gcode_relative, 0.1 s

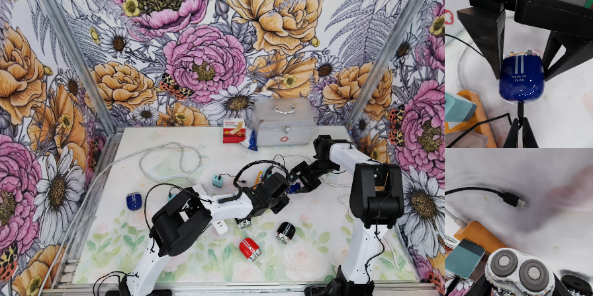R 374 -223 60, -1 55 -84, -77 -54 -34, 55. L 333 -169 67, 52 -53 -66, -79 -59 -15, 6. Camera -130 51 881, 65 -1 -76, -2 -100 0

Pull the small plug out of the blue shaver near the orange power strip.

T1 G91 G1 X-0.3 Y0.8 Z0.3 A0.6 B0.6 C0.0 S15.1
T2 G91 G1 X-0.7 Y1.4 Z0.4 A0.0 B0.0 C0.0 S0.0
